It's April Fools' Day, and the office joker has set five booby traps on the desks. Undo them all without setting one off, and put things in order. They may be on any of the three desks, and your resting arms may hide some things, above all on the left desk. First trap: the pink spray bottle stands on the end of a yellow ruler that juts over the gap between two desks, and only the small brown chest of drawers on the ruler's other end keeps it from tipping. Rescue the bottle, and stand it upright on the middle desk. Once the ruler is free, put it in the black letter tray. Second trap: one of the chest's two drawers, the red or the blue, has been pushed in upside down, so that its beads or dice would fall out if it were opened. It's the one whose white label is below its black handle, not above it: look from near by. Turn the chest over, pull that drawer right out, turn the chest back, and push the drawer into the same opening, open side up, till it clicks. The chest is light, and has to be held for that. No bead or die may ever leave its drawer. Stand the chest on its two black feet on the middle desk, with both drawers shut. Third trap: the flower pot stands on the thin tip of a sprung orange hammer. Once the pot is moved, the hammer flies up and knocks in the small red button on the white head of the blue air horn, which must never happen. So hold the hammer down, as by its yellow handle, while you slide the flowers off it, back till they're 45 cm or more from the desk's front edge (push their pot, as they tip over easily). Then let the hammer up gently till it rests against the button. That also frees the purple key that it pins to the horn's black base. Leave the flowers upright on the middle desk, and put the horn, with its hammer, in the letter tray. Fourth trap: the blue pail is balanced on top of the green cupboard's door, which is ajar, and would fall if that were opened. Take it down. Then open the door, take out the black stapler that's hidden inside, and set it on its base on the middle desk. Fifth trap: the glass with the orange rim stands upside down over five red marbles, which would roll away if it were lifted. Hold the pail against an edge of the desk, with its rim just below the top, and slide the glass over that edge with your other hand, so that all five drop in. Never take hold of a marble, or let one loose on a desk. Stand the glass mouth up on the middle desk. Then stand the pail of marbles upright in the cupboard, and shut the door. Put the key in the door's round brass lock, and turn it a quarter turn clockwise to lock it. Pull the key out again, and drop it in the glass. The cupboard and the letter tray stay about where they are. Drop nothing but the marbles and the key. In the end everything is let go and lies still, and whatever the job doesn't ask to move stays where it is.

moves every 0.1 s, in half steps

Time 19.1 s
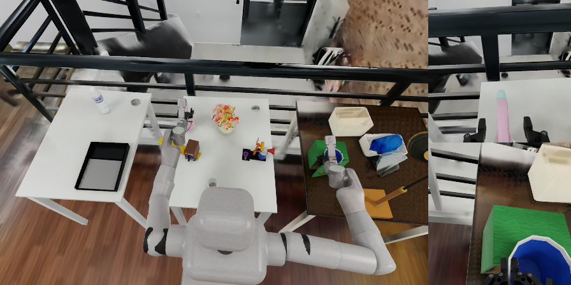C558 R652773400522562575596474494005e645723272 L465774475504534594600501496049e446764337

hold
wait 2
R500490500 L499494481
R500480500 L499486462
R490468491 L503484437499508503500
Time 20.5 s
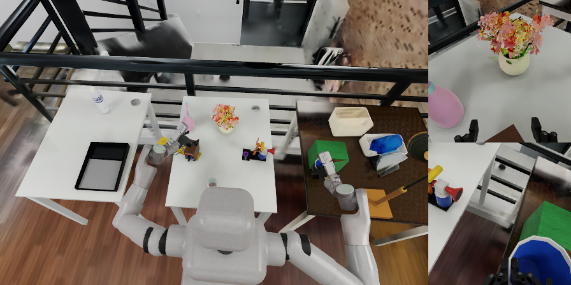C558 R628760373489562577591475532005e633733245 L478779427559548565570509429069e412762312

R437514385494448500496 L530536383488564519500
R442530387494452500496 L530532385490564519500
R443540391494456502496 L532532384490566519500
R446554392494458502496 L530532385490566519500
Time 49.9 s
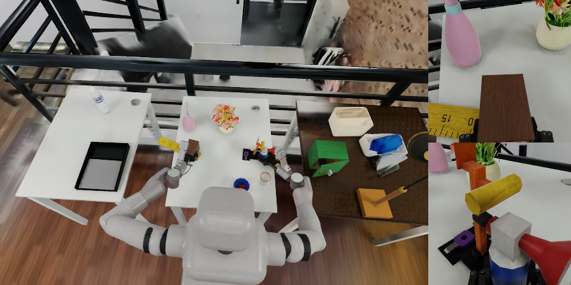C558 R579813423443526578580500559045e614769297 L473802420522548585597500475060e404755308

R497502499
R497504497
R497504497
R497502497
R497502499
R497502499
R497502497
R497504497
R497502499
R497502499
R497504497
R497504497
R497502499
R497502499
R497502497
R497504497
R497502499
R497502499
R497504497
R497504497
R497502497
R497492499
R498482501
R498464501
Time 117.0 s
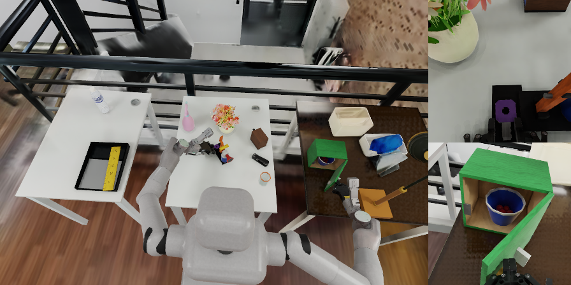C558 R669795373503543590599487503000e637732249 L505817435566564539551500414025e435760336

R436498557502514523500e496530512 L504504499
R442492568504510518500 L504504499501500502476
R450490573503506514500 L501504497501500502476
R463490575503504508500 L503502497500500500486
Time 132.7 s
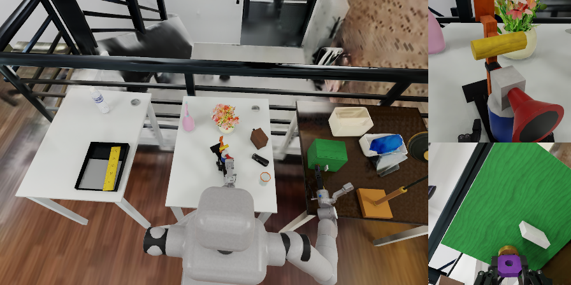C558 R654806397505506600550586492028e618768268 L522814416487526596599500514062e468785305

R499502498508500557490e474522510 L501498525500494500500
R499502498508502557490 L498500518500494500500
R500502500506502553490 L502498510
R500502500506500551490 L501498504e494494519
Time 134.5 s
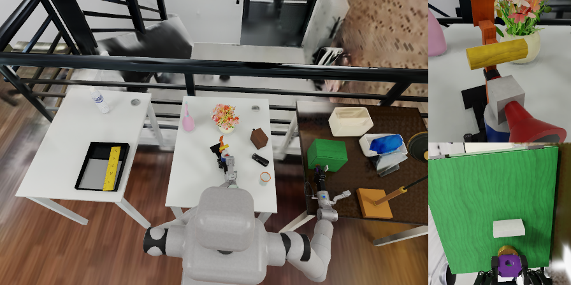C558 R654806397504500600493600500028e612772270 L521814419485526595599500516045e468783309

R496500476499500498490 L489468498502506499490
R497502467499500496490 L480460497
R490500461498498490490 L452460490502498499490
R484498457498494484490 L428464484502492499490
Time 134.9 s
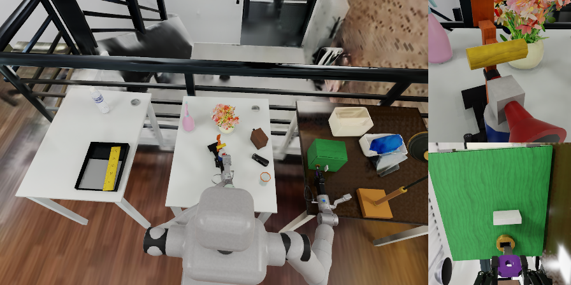C558 R652806391502501600498600499028e613771264 L515808417485526595599501515045e461785307

R470490460499484475490 L405468479502484499490
R463484462500476466490 L397470476501482497490
R447478472499464458490 L393470475501480497490
R434478477499456451490 L391470476502480499490e472510440
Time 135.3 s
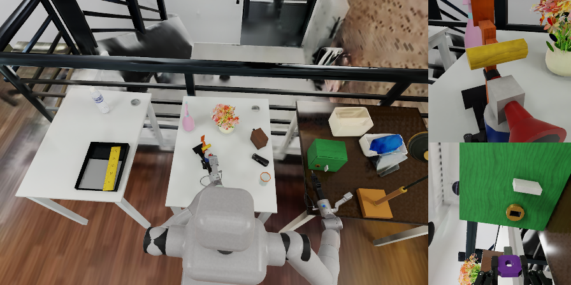C558 R643804384483503598523597501028e618765259 L495803412473526593596501527045e451786301

R430472483500452447490 L391470476502480499490e482510432
R429474485500452447490 L389476470501478497490
R428472494501452449490 L390474472502482499490
R424470502503450450490 L389472475502486499490e474500439
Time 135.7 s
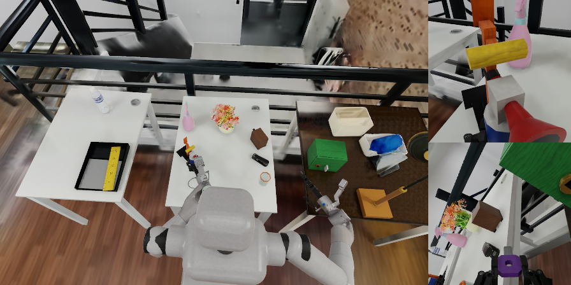C558 R628800381454516588555582514028e628755259 L474798407462526589592500539045e445786290

R421466512505448449490 L387476477502494499490e468494429
R422466520505448449490e542458544 L385484476
R422462526506448451490e539460554 L383488477501504502490
R421458529506448453490 L384484480503510503490
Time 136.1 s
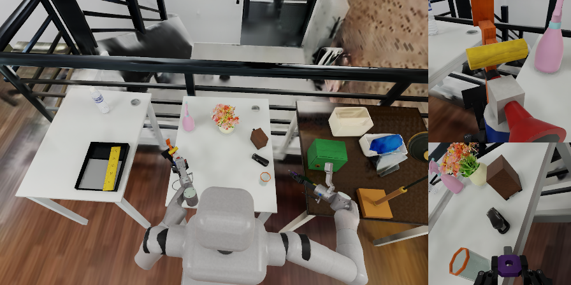C558 R613796384435535567571559538028e636746267 L453797402464527589593499538045e434783277

R420460520506450451490 L382484479503512503490e415450435
R421462512507452449490 L382484479501512504490e423444434
R421468493505456445490 L382486479501510502490
R420472480505458443490 L382484481503510503490
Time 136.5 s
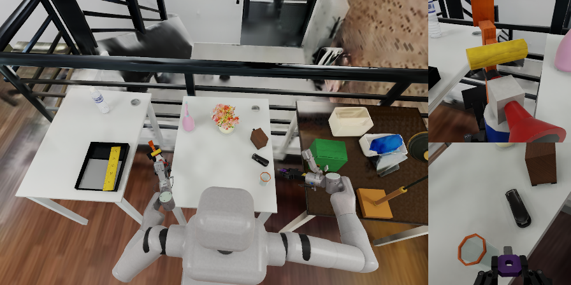C558 R598792384435560547573530562028e642737276 L431796399473527592596499529045e419771265

R421478469505462443490 L384482480503512503490
R424480466505466445490 L384486478501512504490
R435480468505472456490 L382488479502510506490e469442456
R444480476505476466490 L382488479502510506490e482454462
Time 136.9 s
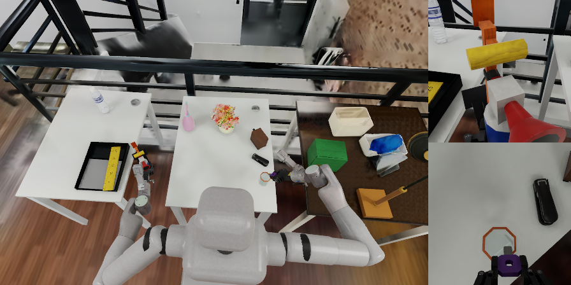C558 R586791377452580536564504576028e644731280 L409795395481527595598499520045e409759257

R469486490504486482490 L382492475501508502490
R482488498503494497490 L383492472501508504490
R496496499 L385494471501506504490
R497498497 L385496470501506504490
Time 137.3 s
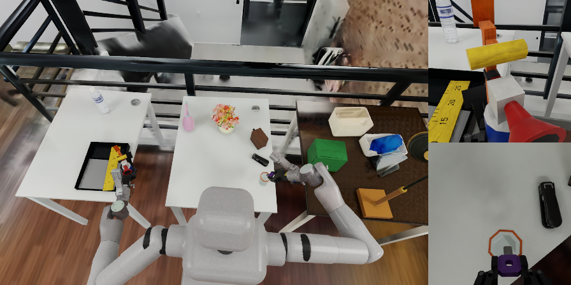C558 R583790377455582535562500579028e644731281 L388796389488527596599499513045e406752252

R497498497 L387496469501506502490e496490495
R495498498 L387496469501506502490e495496504
R495498498 L385496470503504501490
R497498497 L384494474503506503490
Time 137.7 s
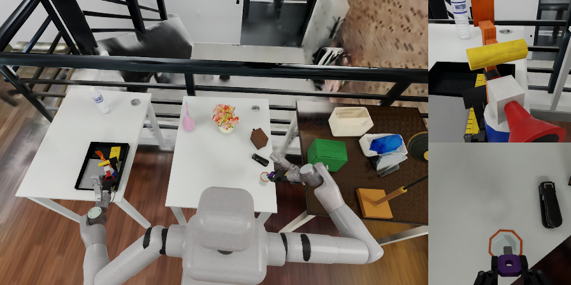C558 R583790377455582535562500579028e644731281 L366798382493528596600499507045e405750254

R497496499 L390492478503506503490
R497496499 L393492479503504503490
R495498498 L409496489503504503490
R495498498 L422502496e485514559
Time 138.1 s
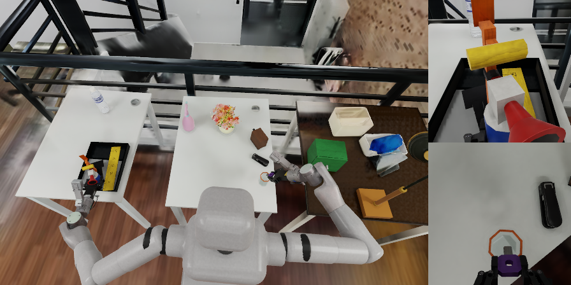C558 R583790377455582535562500579028e644731281 L347800377497528596600500503045e401749262

R497498497 L448502508e491516552
R497498499 L463498516
R497498499 L484494514
R497498497 L493490511
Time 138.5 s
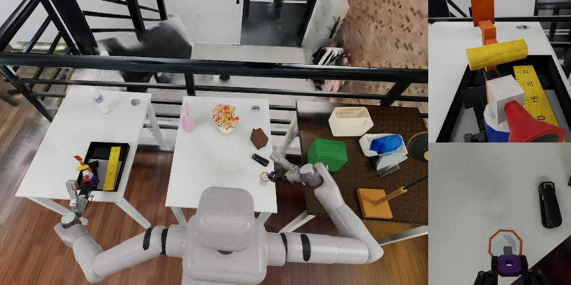C558 R583790377455582535562500579028e644731281 L341802378496527596600500504045e400751268

R497498497 L501488508
R495498498 L501486508
R496496499 L501486508
R497496499 L501488508
R497498497 L502488506
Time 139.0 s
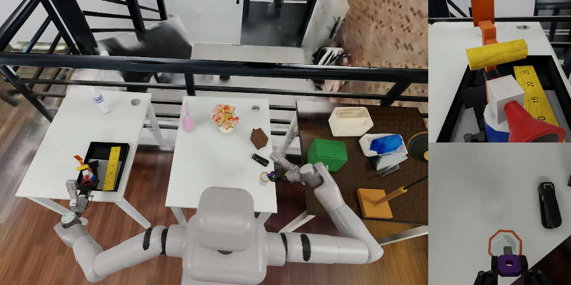C558 R583789377455582535562500579028e644731281 L341802378496527596600500504045e399751269

R497498497 L502488506
R497498497 L500488506
R497498497 L500488506
R497498497 L500488506
R497498497 L500488506
R495498498 L500488506
R496498499 L501488508
R497498499 L503488508
L502488506
L502488506
L500488506
L500486506
L500486506
L500488506
L500488506
L500488506
L500488506
L500488506
L500488506
L499490504
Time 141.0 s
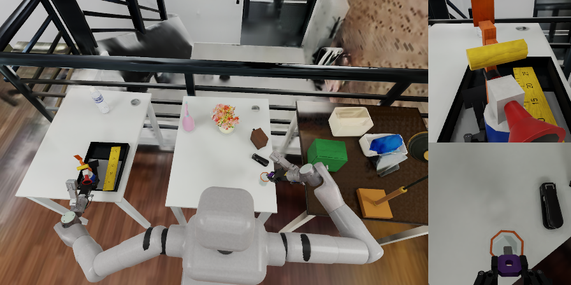C558 R583789377455582535561500579028e644731281 L341801378496527596600500504045e399751269

L501494502
hold
hold
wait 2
R495504504 L498508505
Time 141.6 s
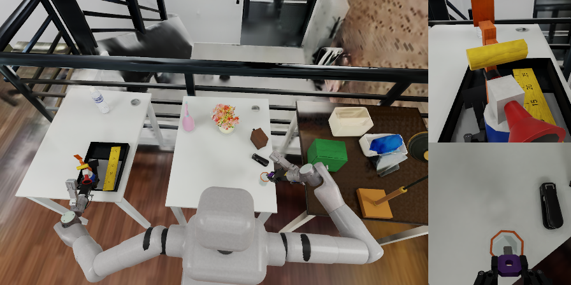C558 R582789377455582535561500579028e644732282 L341800379496526596600500504045e399752269

R488510509 L495518510
R485518512 L496530512499502498490
R486522514 L497534514
R491526510 L495536510
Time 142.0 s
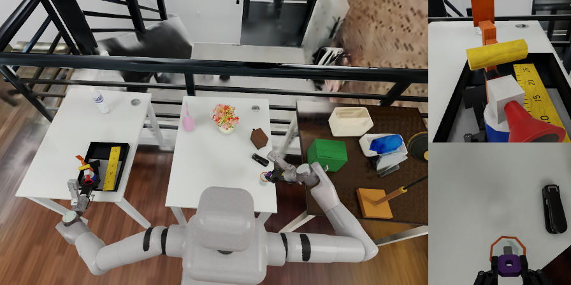C558 R580793378455582535561500579028e642736283 L340806380498526596600500503045e400754275

R495526508 L498536507
R496524506 L499534504
R496520506 L501530502
R497512503 L501520502
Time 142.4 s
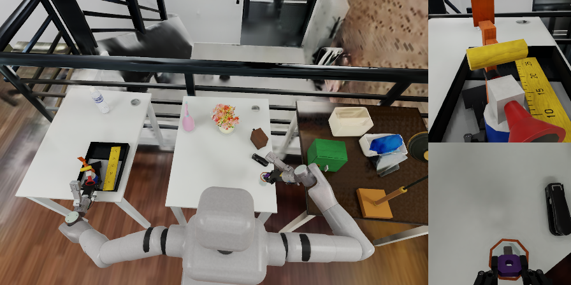C558 R579797379454582535561500579028e641738284 L340812381497526597600500503045e401757281

R499504503 L503516501
L503514501
L502512499
R501502502499500498523 L502508499498502501516
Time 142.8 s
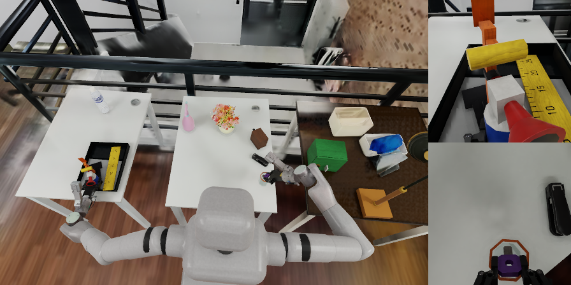C558 R579797379455582535561500579029e641739284 L340813381497526597600500503046e402758283

R501502502499500498523 L503506501498502501516
R501500502500500500519 L502504499500500500513
R503500501500500500505 L503510497
L503512497
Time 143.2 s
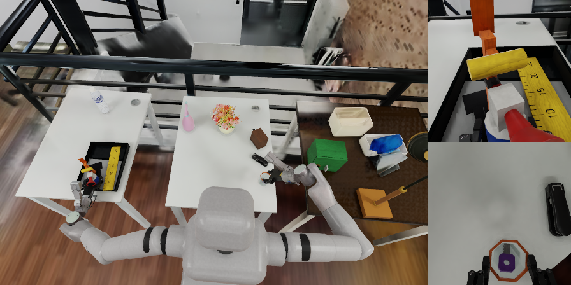C558 R579797379455582535561500579049e641739285 L340812382497525597600501502059e401758284

L503512497
L505512496
L504512494
L504514494
L504514494
L504512494
L505512496
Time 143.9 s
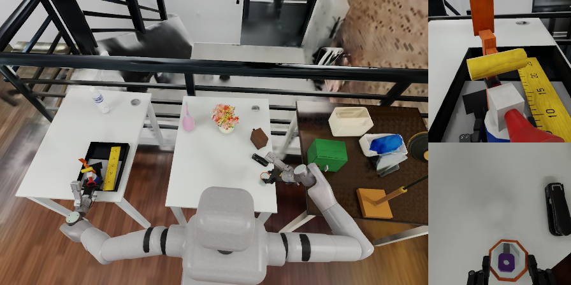C558 R579797379455582535561500579049e641739285 L340812382498525597600501502059e402758284

L503512497
L503512497
L503512497
L505512496
L505512496
L504514494
L502514495
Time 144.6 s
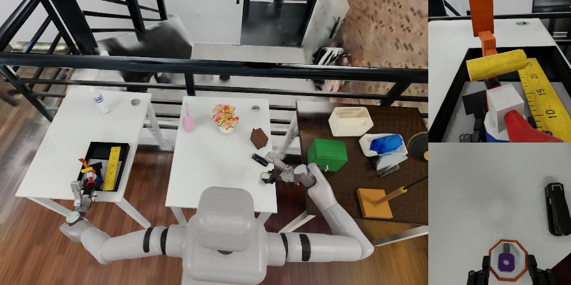C558 R579797379455582535561500579049e641739285 L340812382497525597600501502059e402758284

L502514495
L505512496
L505512496
L505512496
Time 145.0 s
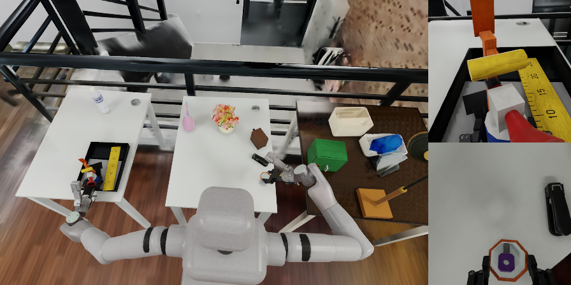C558 R579797379455582535561500579049e641739285 L340812382497524597600501502059e402758284

L504514494
L504514494
L502514495
L502512495
L505512496
L505512496
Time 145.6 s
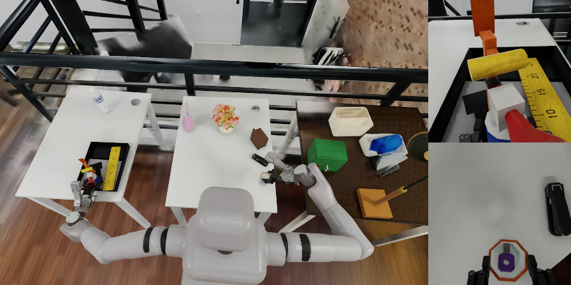C558 R579797379455582535561500579049e641739285 L340812382497524597600501502059e402758284

L505512496
L502512495
L502512495
R503488497 L502508489
R507478495 L503502484
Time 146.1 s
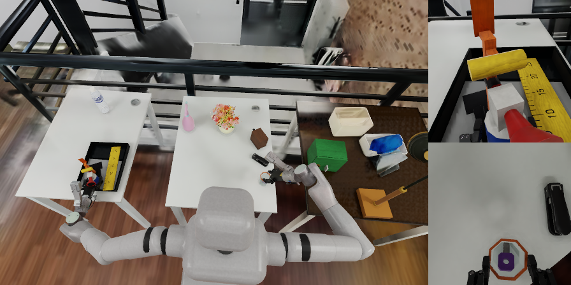C558 R580796379455582535561500579049e642738284 L340812381497524597600501502059e401758282

R510464492 L502506465
R513460489 L503510450
R515456488 L504510435
R514458486 L508508427
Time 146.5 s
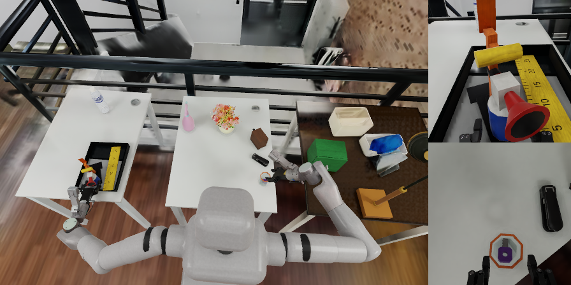C558 R582788378454582535561500579049e643732282 L340810372497524597600501503059e401756274

R513464489 L506504423
R511472490 L506502423
R506486494 L504504435
R502496495 L503506444
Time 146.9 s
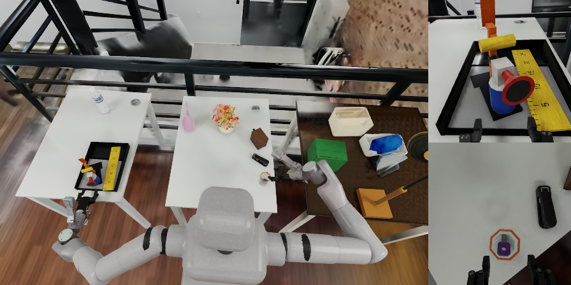C558 R584783376455582535561500579049e645728281 L340808360498524597600501502059e402753264

L503508467
L503510484
L504510494
L502510495
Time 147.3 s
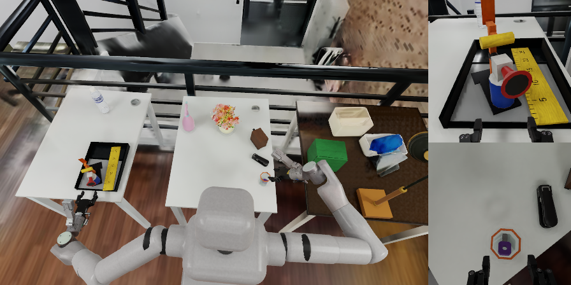C558 R584783376455582535561500579049e645727281 L340808358498525597600501502059e402753262

L502510493
L502510493
L502510493
L502512493
L502512493
L502510493
L502510495
L502510495
L502510495
L502510495
L502510495
L502510495
L503508497
L501506497
hold
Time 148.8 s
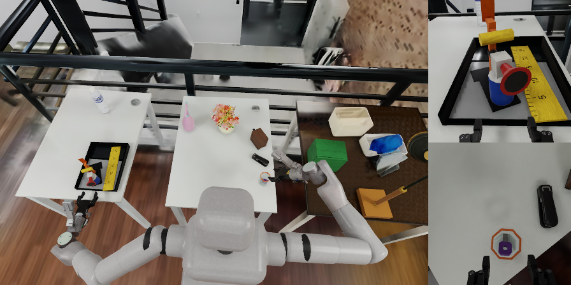C558 R584783376455582535561500579049e645727281 L341809357498525597600500502059e402753262

hold
hold
hold
hold
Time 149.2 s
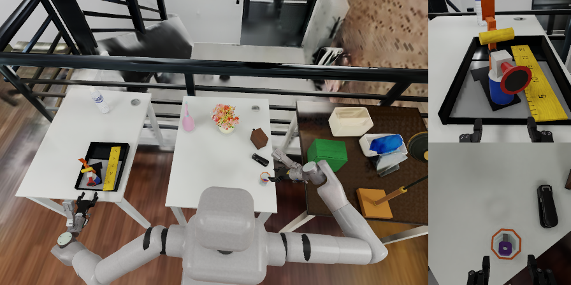C558 R584783376455582535561500579049e645727281 L341809357498526597600500502059e402753262

hold
hold
hold
hold
